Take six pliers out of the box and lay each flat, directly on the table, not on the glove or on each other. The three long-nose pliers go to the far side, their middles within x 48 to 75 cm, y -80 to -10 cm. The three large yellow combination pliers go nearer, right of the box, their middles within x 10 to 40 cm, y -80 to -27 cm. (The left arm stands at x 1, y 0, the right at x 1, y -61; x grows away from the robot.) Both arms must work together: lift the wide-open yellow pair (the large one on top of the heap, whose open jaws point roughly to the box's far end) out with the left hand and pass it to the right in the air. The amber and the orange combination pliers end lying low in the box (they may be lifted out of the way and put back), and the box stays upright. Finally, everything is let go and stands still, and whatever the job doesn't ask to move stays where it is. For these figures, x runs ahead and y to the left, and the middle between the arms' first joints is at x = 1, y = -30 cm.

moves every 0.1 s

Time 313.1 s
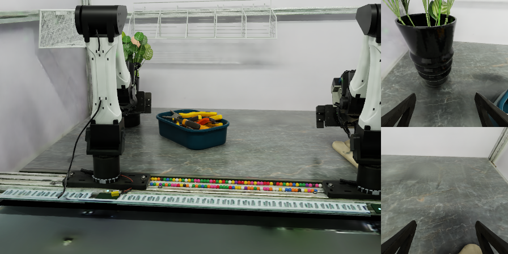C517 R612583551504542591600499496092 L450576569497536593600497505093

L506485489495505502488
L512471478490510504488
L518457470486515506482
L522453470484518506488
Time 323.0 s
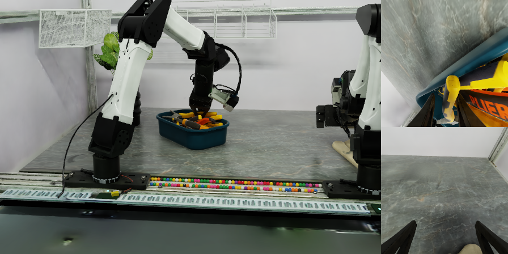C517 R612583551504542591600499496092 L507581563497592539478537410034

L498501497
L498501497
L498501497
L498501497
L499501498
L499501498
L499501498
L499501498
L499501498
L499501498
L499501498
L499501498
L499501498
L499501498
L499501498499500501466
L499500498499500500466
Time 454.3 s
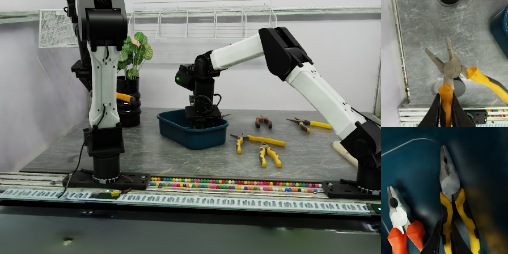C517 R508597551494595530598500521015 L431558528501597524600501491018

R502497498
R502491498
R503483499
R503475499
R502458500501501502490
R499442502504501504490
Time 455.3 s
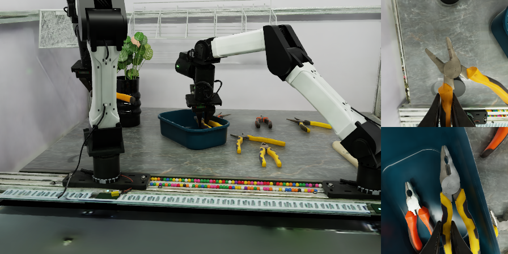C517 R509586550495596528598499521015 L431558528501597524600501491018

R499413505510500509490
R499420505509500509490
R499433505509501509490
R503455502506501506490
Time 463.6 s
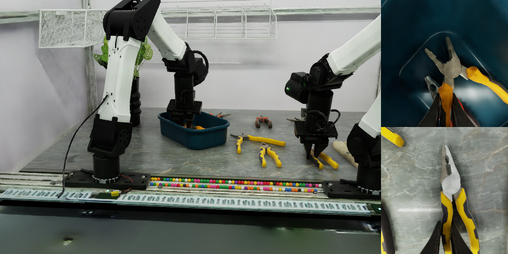C517 R582596502502595530600500491015 L495592553501595531599504484018

L497504500
L497504500
L497504499
L497503499
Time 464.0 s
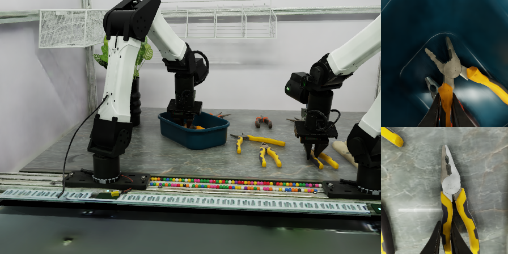C517 R582596502503595530600500491015 L495592554500595532599505485018

L497503499
L497503498
L497503498
L498503498
L498503498
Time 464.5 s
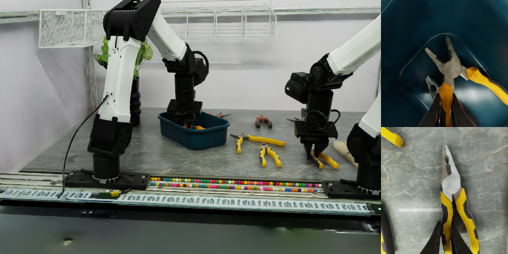C517 R582596502503595530600500491015 L495592554501595532599505485018

L498503498
L497503498
L497503498
L498503498
L498503498
R500499501500500500516 L498502498498500501514
R500499500500500500516 L498502498498500501514
R500499500500500500514 L498502497498500501513
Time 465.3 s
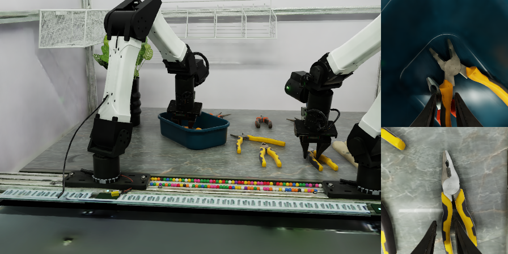C517 R582596503502595531600501491029 L494593554499594533599506486030

R500502498 L501499496
R501502497 L502499496
R501502497 L502499496
R501501497 L502498497
R501500498 L502497497
R501495498 L502493497
R500490499 L503488499
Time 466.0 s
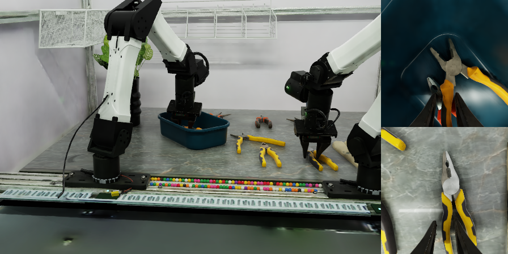C517 R582595503503595531600500491030 L494593554498595532599507486031

R500481500 L504480500500501498500
R499475501 L506474503
R501466499 L507464505503501497500
R502460496 L508454507504501496500
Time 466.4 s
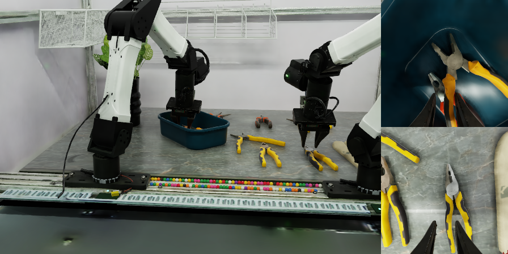C517 R580586505501595533600502491030 L493590552496596527599508485031

R504453493498499499500 L508440509506501495500
R505450490499499498500 L508429509507500494500
R506452486503496497500 L507425506511500494500
R506455483507494497500 L505427501514499493500
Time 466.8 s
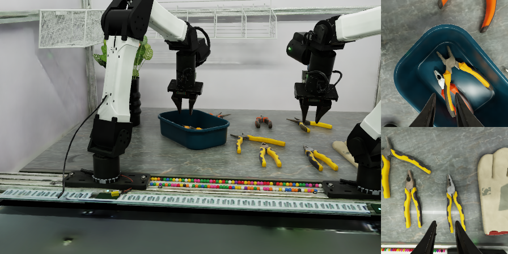C517 R580569506499592538600504492030 L495575555498595531599507485031

R506458481511491496500 L503433495519498493500
R505458482515490496500 L502434493524497492500
R504458485518490496500 L502435495528496491500
R504458488520490496500 L501439497530495491500
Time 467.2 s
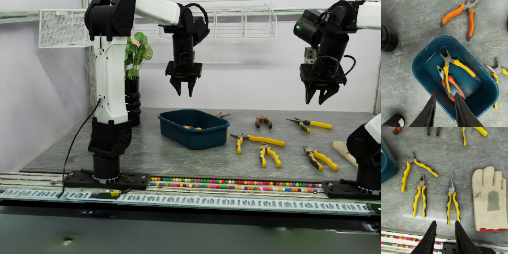C517 R579555501494584554600504505030 L494559549502589545599505486031

R505471493514494496500 L502454505524495492500
R506485498508498496500 L503467510518496493500
R506496500503501497500 L504478513513497494500
R504501500 L504482511510498495500
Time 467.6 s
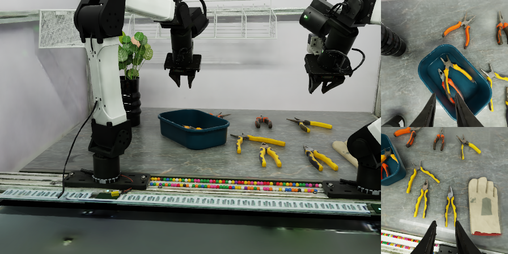C517 R580549500493578562600502509030 L494554549503584554599504488031

R502501500 L504482509509498495500
L504481509509498495500
L504482508508499495500
L504485506507499496500
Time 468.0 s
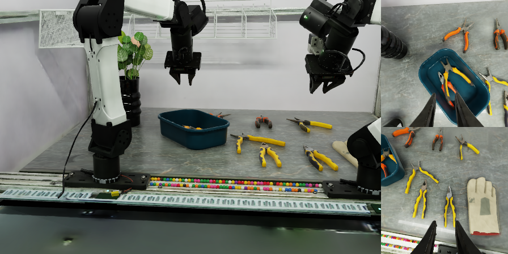C517 R581549500494578562600501508030 L494552550504581559599502490031

L503490504505500497500
L502496502
hold
L500502499
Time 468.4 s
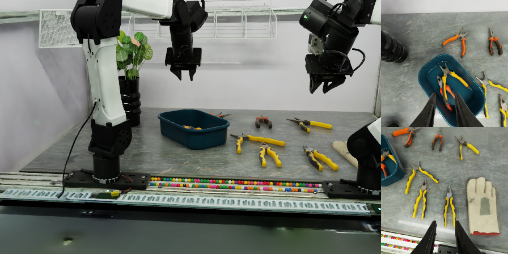C517 R581549500494578562600501508030 L495549551506578562600500490031

L500503498
L500503498
L500503498
L499502499
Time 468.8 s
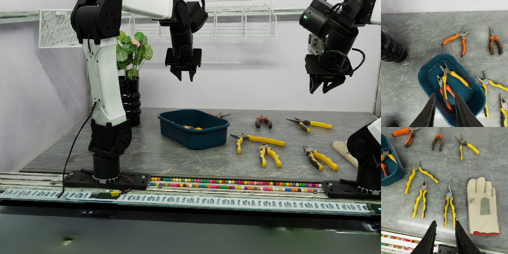C517 R581549500494578562600501508030 L495550551506579562600500490031

hold
hold
hold
hold
